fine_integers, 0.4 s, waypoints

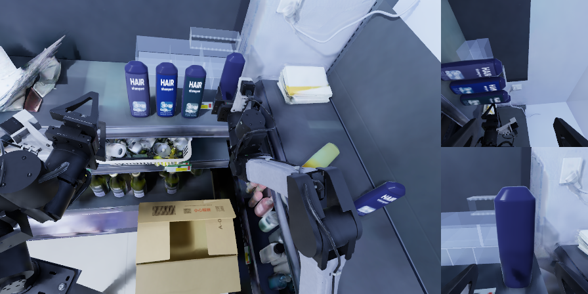R 560 -21 194, 95 30 6, 30 -95 0, 86. L 270 224 303, 100 6 4, -4 -8 100, 86. Camera -1 2 698, 58 -4 -82, 21 -96 20
55996,-2143,19403,-19903,-3046,-21085,8612,26993,22441,30345,12080,11868,13368,8565

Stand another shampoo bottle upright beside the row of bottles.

62135,-216,18365,-20335,-3267,-20677,8628,26990,22431,30343,12085,11865,13367,8586
